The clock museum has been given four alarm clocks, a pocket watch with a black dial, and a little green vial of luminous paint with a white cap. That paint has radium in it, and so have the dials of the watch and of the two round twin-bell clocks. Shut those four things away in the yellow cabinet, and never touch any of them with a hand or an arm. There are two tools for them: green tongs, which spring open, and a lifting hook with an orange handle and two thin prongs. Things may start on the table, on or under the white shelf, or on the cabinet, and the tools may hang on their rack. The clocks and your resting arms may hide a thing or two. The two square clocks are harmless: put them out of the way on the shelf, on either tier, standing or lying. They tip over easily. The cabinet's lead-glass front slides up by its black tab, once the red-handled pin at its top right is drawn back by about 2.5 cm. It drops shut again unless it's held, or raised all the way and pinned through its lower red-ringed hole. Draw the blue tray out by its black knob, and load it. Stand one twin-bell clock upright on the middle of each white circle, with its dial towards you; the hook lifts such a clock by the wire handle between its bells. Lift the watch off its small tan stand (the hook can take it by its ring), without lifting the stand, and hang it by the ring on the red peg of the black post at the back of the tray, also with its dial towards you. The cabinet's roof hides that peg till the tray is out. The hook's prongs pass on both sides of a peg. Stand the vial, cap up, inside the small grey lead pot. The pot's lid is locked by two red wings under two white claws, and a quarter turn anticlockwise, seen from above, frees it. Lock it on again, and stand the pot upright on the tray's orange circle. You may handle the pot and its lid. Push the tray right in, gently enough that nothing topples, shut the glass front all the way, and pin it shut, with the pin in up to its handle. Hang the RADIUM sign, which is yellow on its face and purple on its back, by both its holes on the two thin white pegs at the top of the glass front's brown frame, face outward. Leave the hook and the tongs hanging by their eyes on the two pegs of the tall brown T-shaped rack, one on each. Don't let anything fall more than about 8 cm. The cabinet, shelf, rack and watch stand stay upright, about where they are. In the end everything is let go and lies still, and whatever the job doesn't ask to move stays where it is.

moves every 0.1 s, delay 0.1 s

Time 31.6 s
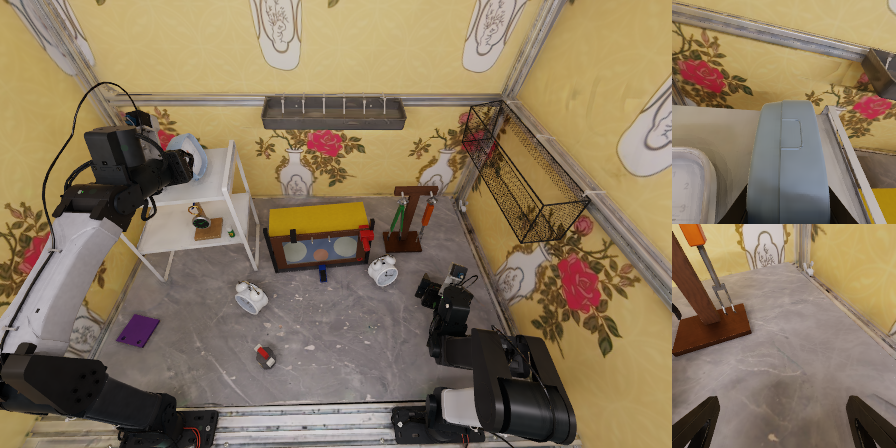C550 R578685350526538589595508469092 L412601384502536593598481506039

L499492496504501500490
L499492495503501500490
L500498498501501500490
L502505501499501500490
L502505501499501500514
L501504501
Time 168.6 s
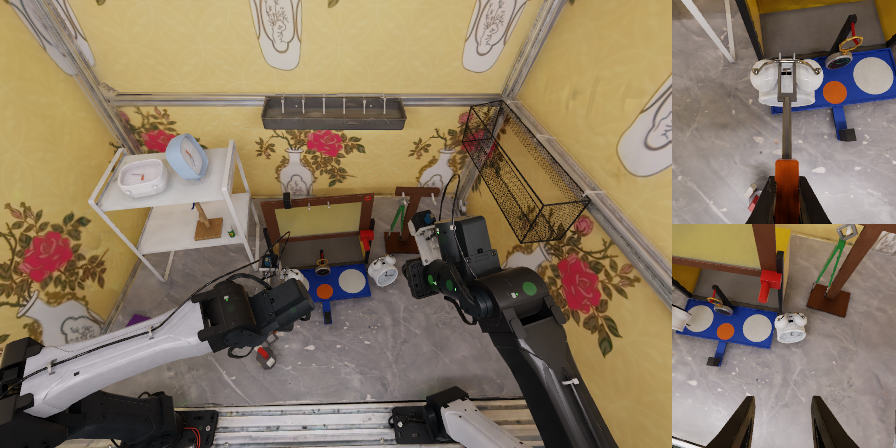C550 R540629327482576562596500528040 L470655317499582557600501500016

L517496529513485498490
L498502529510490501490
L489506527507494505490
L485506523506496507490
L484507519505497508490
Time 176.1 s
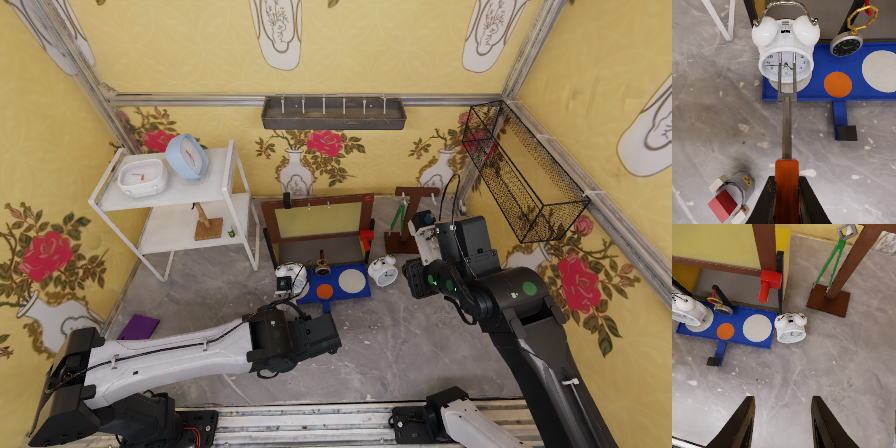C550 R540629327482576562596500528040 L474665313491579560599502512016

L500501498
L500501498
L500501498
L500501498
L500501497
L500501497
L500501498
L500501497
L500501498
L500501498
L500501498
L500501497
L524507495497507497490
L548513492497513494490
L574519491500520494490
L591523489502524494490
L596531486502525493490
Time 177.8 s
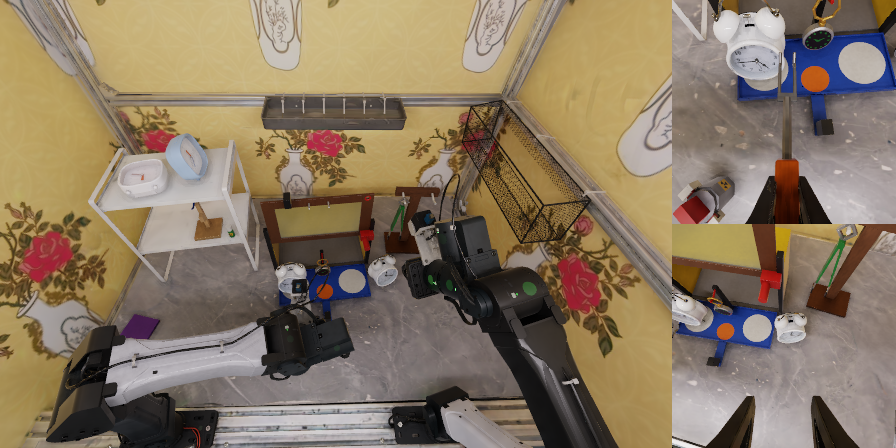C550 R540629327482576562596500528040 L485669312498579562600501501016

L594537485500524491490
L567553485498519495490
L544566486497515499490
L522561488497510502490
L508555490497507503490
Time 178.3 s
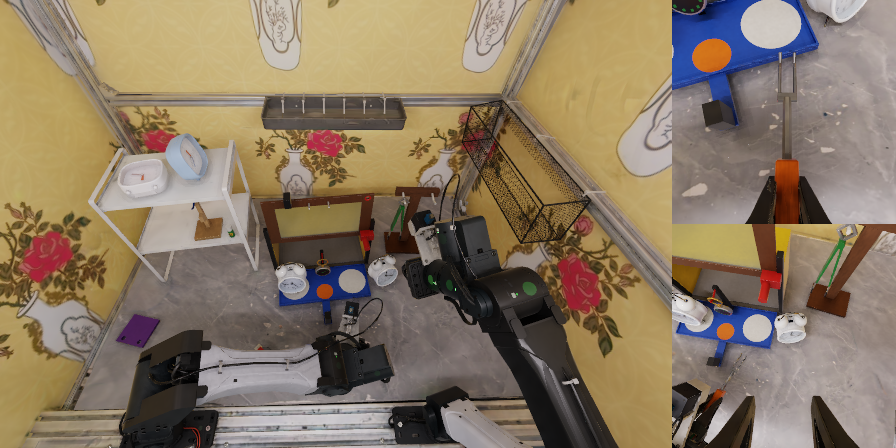C550 R540629327482576562596500528040 L510688308514578561598500479016

L504538491497504502490
L504526492497503500490
L505516493497503499490
L504513492497503499490
L503506496498502499530
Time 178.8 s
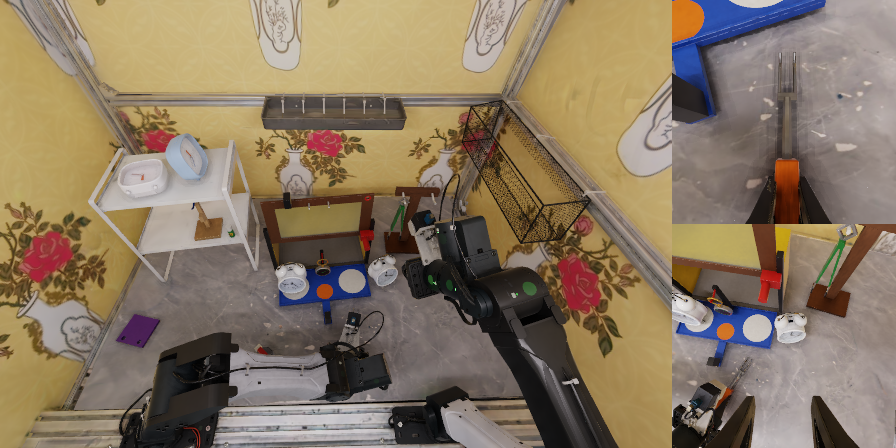C550 R540629327482576562596500528040 L510698307513578561597502477016

L503500499499501499530
L503500498499501499524
L502501497
L502501495
L502501495
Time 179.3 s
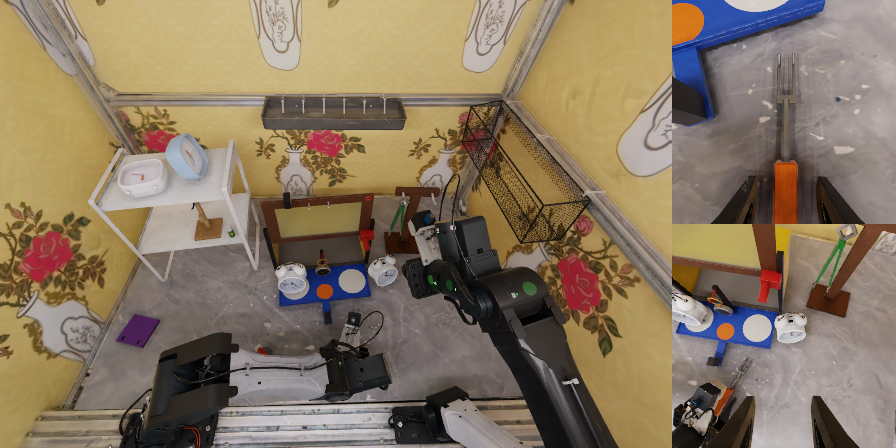C550 R540629327482576562596500528040 L510698308513577562597502477045

L502501495
L502502495
L502502495
L502502496
L502502496
L502502496
L502502495
L502502495
L502502496
L502502497
L502502496
L497487488498501501500
L492472480499501502500
L486458470499504499500
L480450465500506497500
L473447462499521498500
L466451461499535502500
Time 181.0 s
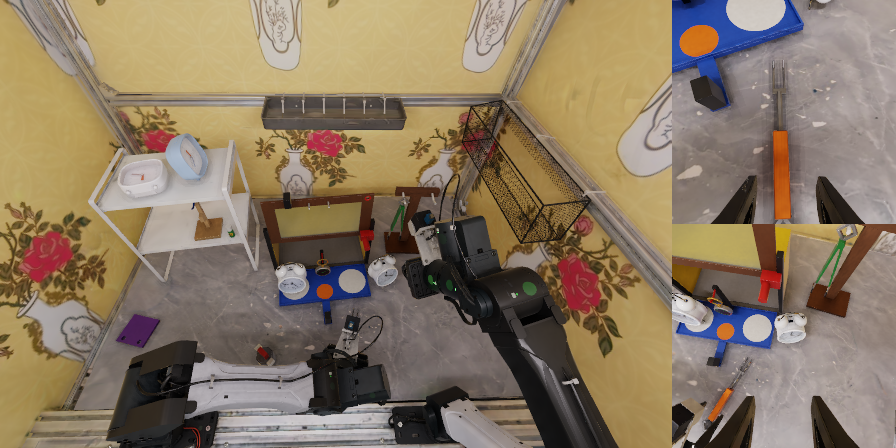C550 R540629327482576562596500528040 L508683299521576561596497471045

R505514491496513500500 L454456462499541506500
R511528481492525499500 L450457462499543507500
R498547470489528499500 L451458461499543506500
R489557465488528500500 L451461458499544507500
R482565466489529498500 L454457459499544504500
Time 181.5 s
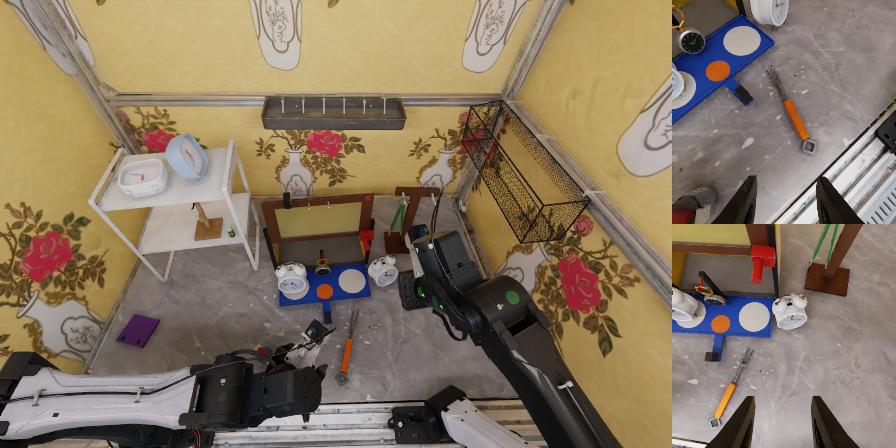C550 R537638321490581558599501516040 L489659288547574549575497433045

R482567470490532495500 L455452459499543503500
R475562479500533499500 L457449460500542501500
R467558487510534504500 L460444461500540498500
R467555485519529505500 L466449467501534496500
R467551483525524505500 L471456472502529496500
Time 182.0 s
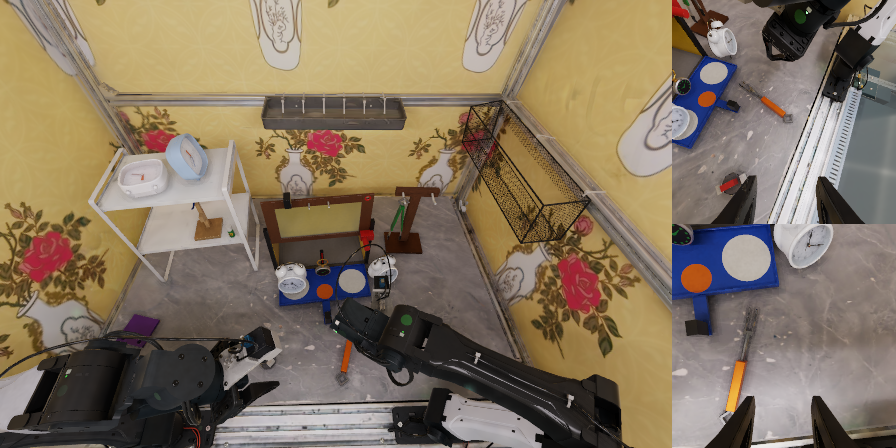C550 R523666307508586550600494493040 L472632277569567526538496408045

R474546483525517501505 L482471479501521498500
R480543484524513497505 L490480484500516498500
R486526491520510499500 L498493487499512500500
R489512496516507500500 L502499489498509501500
R496499503512505502500 L505503492498506501500
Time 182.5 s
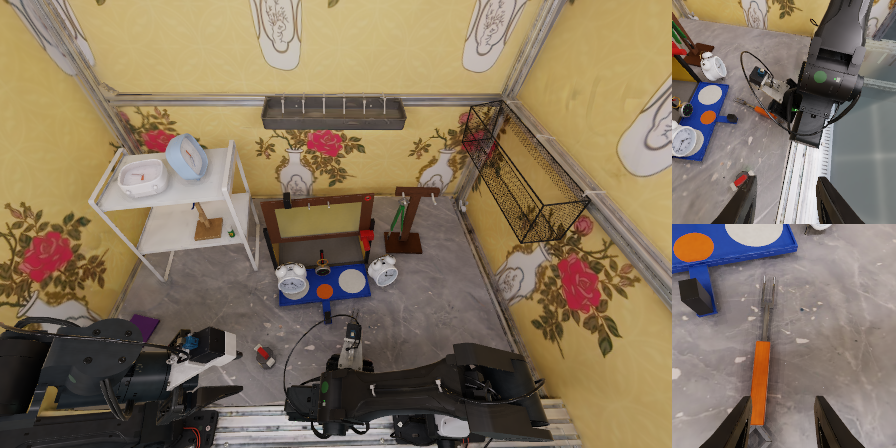C550 R511687297518574565598493481044 L463621273576563517522499403045

R500493506509503501500 L507506495498504502500
R503493505506501499500 L507506495498503501500
R506494503504501497500 L507505495497503501500
R507494503503500496500 L507505495497503501500
R507494503503500496500 L507505495497503501500
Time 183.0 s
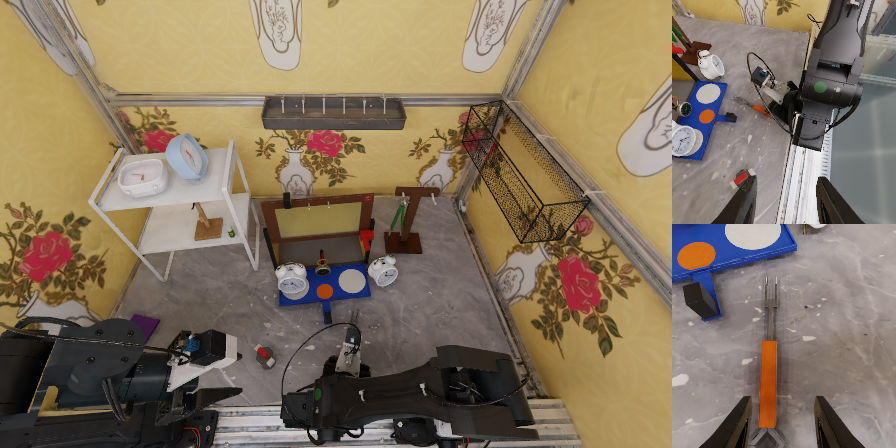C550 R509688297518572567597498476044 L463621273575564516521499402045

R507494503503500495500 L507504495497504501500
R507494503503500495500 L507504495497503500500
R507494503503500495500 L506503494497504500500
R507494502503500495500 L506503494497504500500
R507494502503500495500 L506503494497504500500
R507494502503500495500 L506503495498503500500
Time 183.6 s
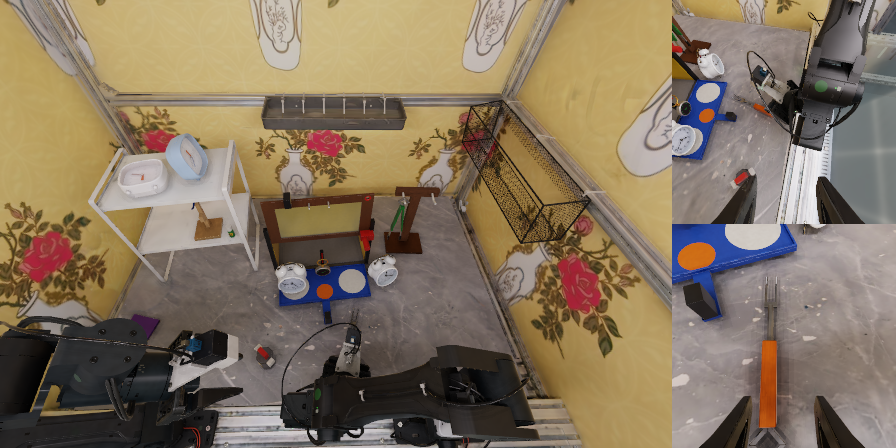C550 R509687297518572567597498476044 L463622273575564516521500402045

R507494503503500495500 L506503495498503500500
R508495503503499495500 L506503495497503500500
R508495503503499495500 L506503495497503500500
R508495503503499495500 L506503495497503500500
R508495503503499495500 L506503494497504500500
R501504510504497496500 L506503494497504500500
R494512518506496498500 L506503494497504500500
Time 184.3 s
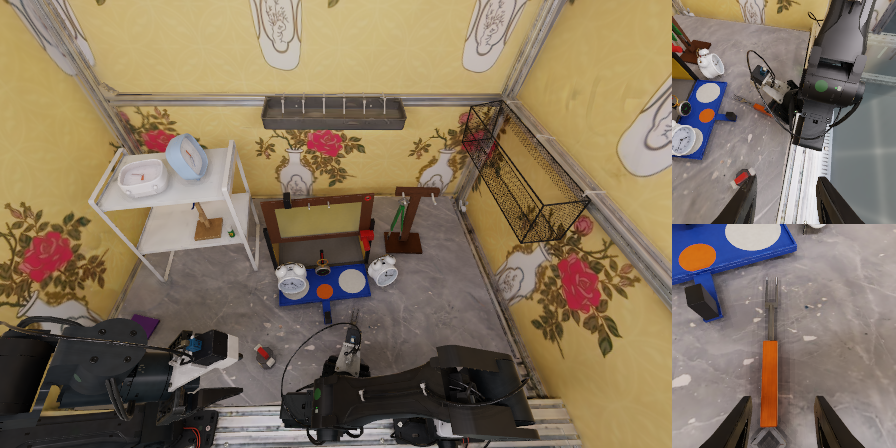C550 R509687297518572568597499476044 L463622273575564516521500402045

R495520522505496497500 L506503494497503500500
R499525525504497496500 L506503495498503500500
R504523523503498496500 L506503495498503500500
R506520521503498497500 L506503496498503500500
R509516517502499496500 L506503496498503500500
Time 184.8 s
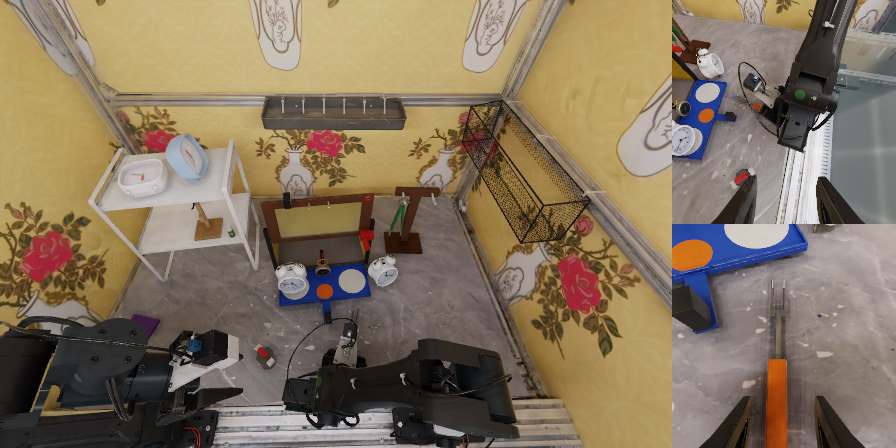C550 R509695304519570569597498476044 L463622273575564516521499402045

R510513514502499495500 L506503495498503500500
R508508510502499496500 L506503495498503500500
R506504506502498496500 L506503496498503500500
R502501503501499498500 L506503496498502500500
R499499501500500500500 L506503496498503500500
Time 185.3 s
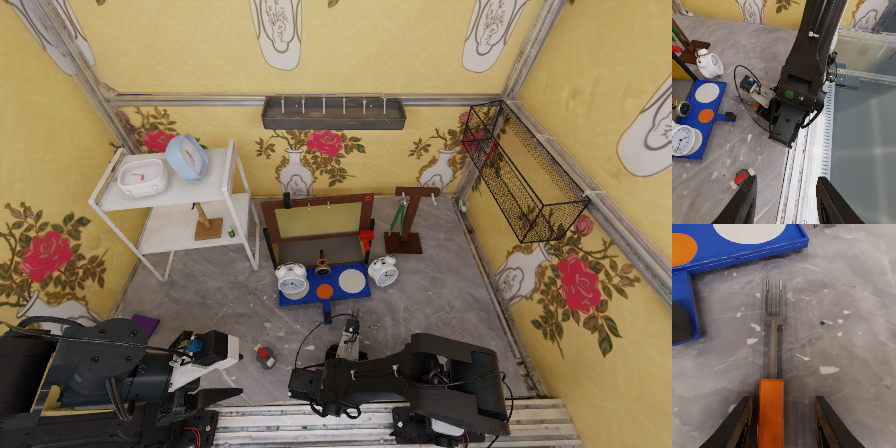C550 R510699307519569569597496476044 L463622273575564516521499402045

L506503496498503500500
L506503496498502500500
L506503496498503500500
L506503496498502500500
L505502496498502500500
L506502496498502500500
L505502496497502500500
L505502496497502500500
L505502496498502499500
L505502496498503499500
L505502496498502499500
L505502495498503499500
L505501496498502499500
R497501500500499501500 L505501496498502499500
R494502500499499503500 L505501496498502499500
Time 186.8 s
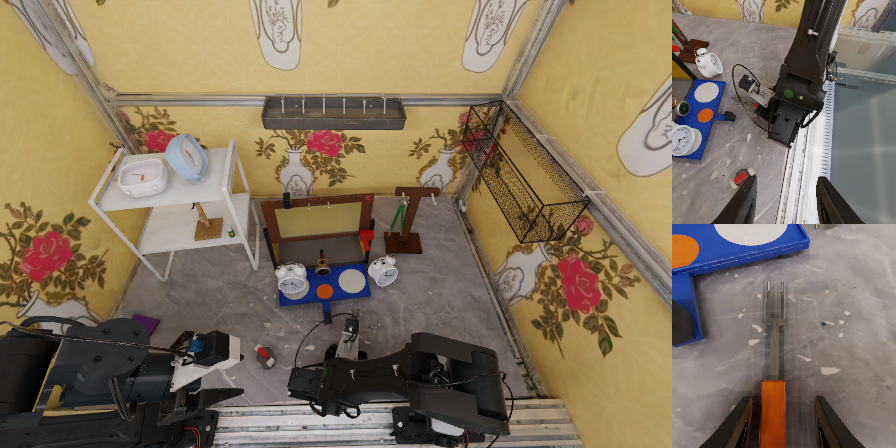C550 R510698308519569569597496476045 L464622273575565515521499402045

R494502500 L505501496498502499500
R494502500 L505501496498502499500
R496502499 L505501496498502499500
R496502499500500503500 L504501497
R497502499 L504500498
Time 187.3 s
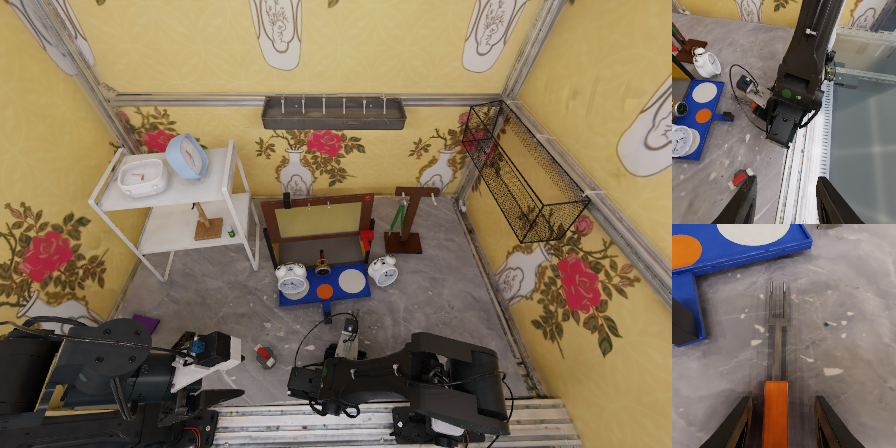C550 R509698308519570569597497477045 L464622273575565514520499402045

R497502499 L503500499
R497502499 L503500499
R497502499 L502500499
R497502499 L502500499
R497501499 L502500499
R498502499 L502500499
R498502499 L502500499
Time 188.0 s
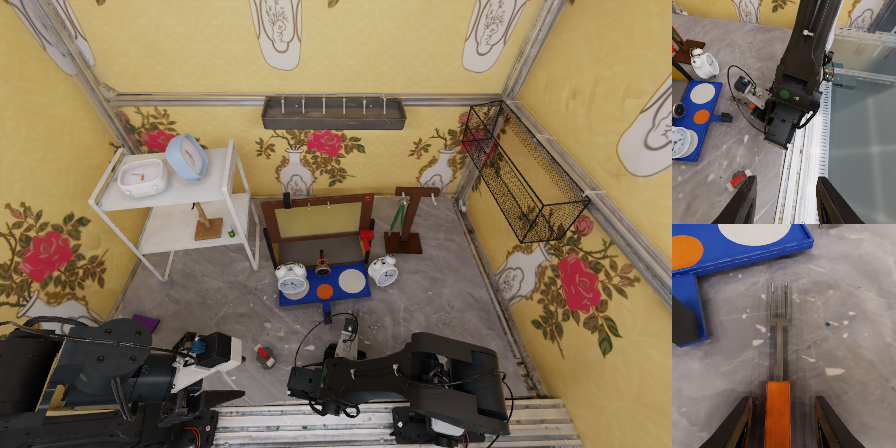C550 R509698308518570569597498477045 L464622272575565514519498402045

R498501499 L502500499
R499501499 L502500499
R499501499 L502500499
R499501499 L502500499
R499502499 L502500499
R499501499499500501460 L502500499
R499501499499500501460
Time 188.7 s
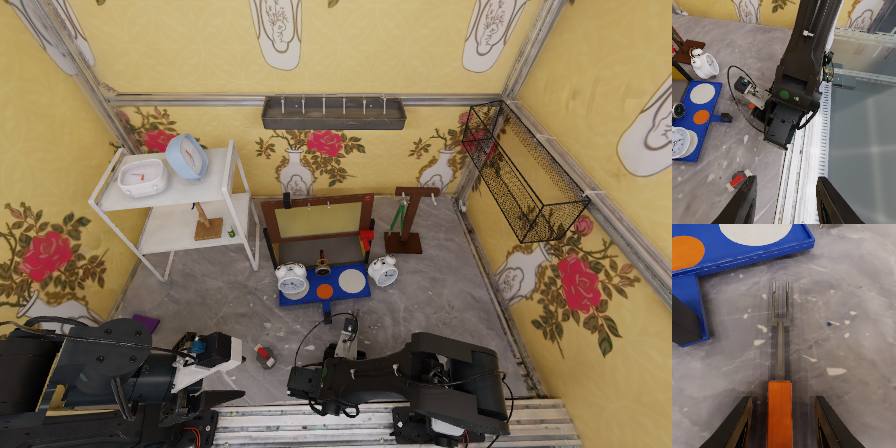C550 R509698308518570570597498477035 L464622272575564513519498402045

R499501499499500501476
R499502499499500501485
R499501499499500501485
R499501499499500501485
R499502499
R499501499
R499501499
R499502499
R499502499
R499501499
R499501499
R499501499
R499501499
R499501499
R499501499
R499502499
R499502499
R506488497499500498490
R513475495498500495490
R524461498491493490490
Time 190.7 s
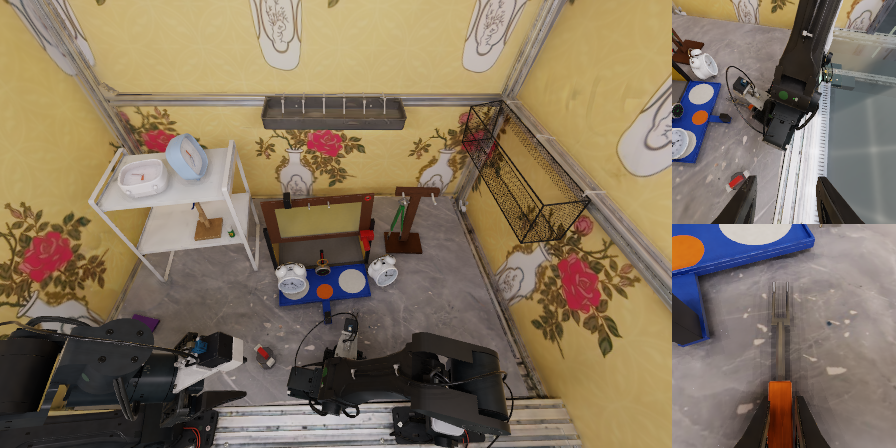C550 R509698307518571568597498477016 L465622272575564513519498402045

R532451503486486487490
R543445510484483487490
R549445511483482487490
R550446511484481488490
R547446511484479490490
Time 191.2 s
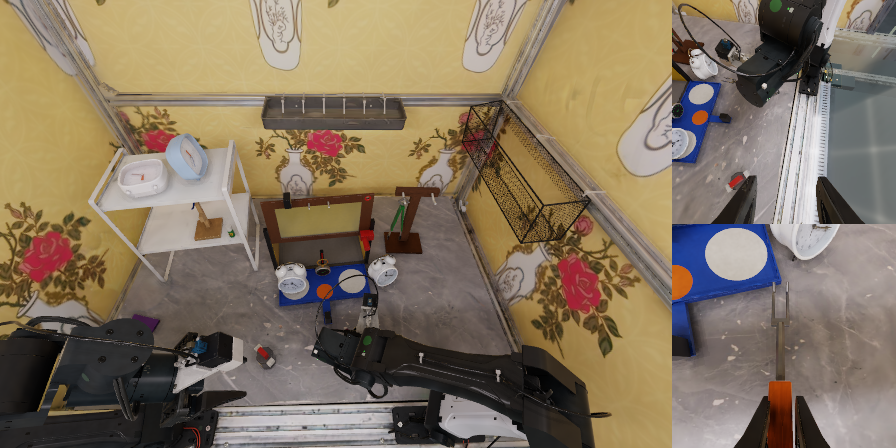C550 R522679311515581557599491486016 L465622272575564513519498402045

R541445514485476493490
R535444517487473496490
R528446519492469501490
R523450519496465505490
R512475533514462509490
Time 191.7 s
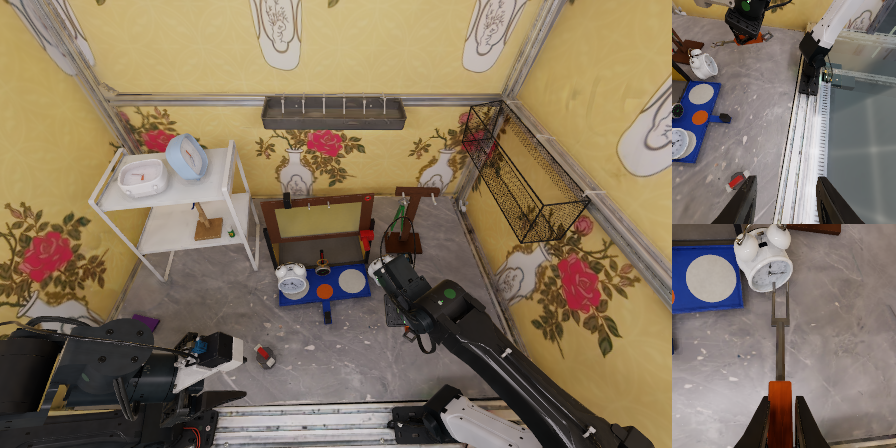C550 R542657319508589545599490503016 L465622272575564513519498402045

R501497548532460513490
R496526538532464513490
R495535528528470510490
R492520523523477507490
R492506521520483505490
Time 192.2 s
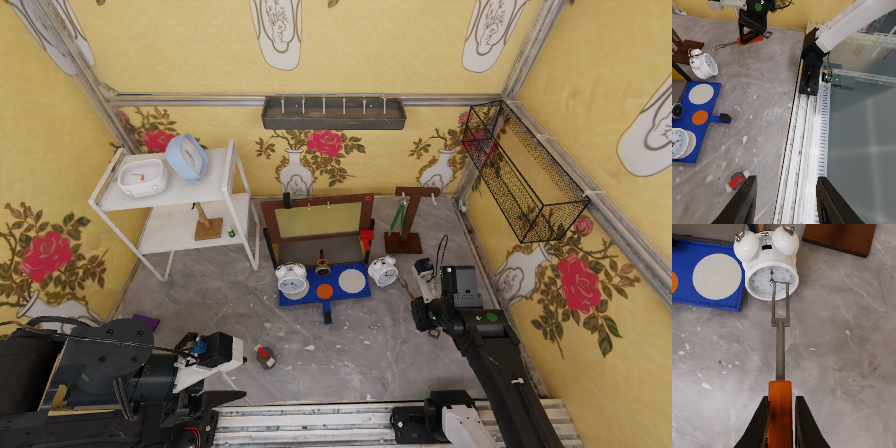C550 R551671323482583553596502528016 L465622272575564513519498402045

R491489522519488504490
R491482522517491503490
R493484518512494502490
R496488514508497501490
R497490512506498501490
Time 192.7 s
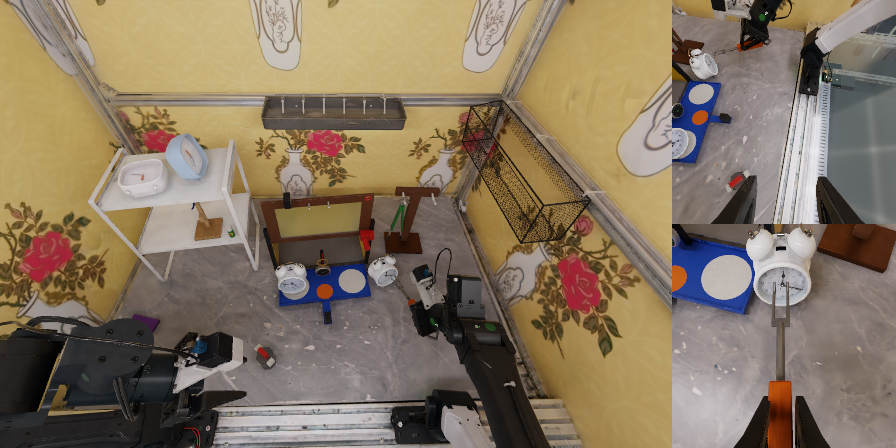C550 R550674325475578557593503537016 L465622272575564513519498402045

R497489512507498501490
R497488512507498501490
R497487512508498501490
R497487512508498501490
R497487512508498501490
R497487512508498501490
R497487512508498501490
R497487512507498501490
R497488511507498501490
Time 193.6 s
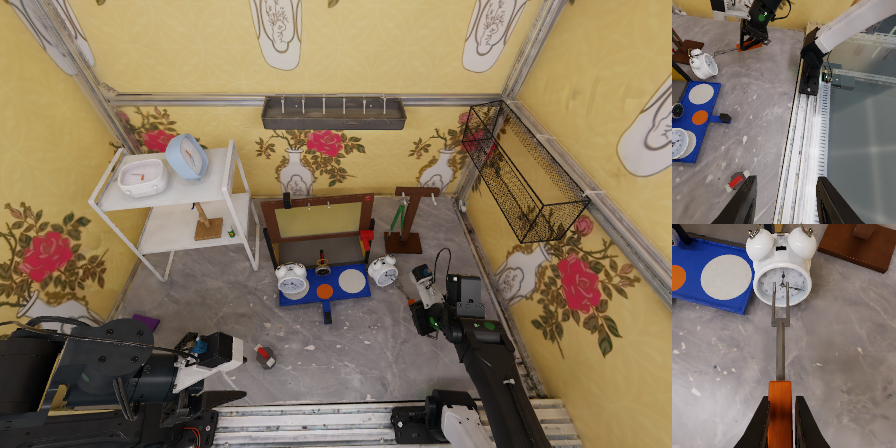C550 R550674326475578557593503537016 L465622272575564513519498402045

R497490508505499501490
R498492506504499501490
R498493505503499501490
R498493505503499501490
R498493505503499501490
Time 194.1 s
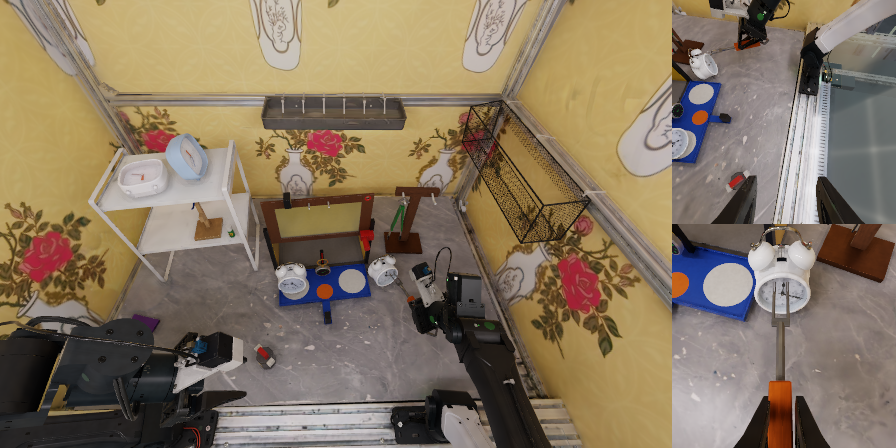C550 R550673327474576559592502538016 L465622272575564513519498402045

R499493505503499500490
R499493505503500500490
R499493505503500500490
R499493505503500500490
R499493505503500500490
R499493505503500500490
R499494505
R500494504
R500495503
R500496502
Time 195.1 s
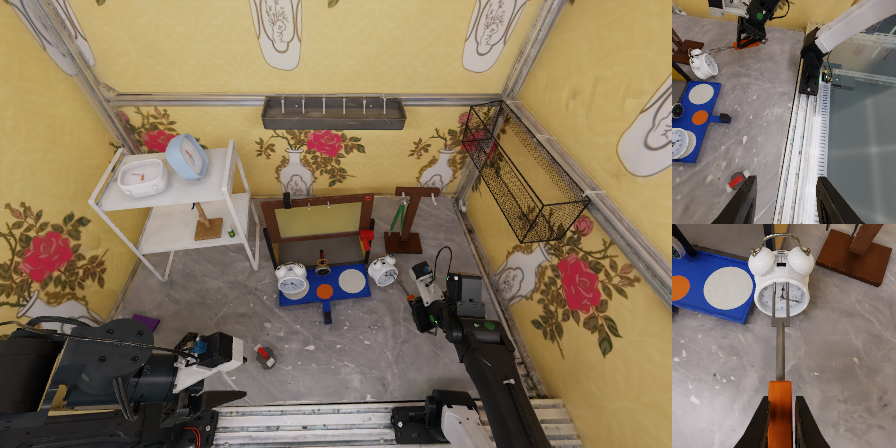C550 R550673327474576560592501538016 L465622272575564513519498402045

R500496502
R500496502
R500497502
R500498501
hold
hold
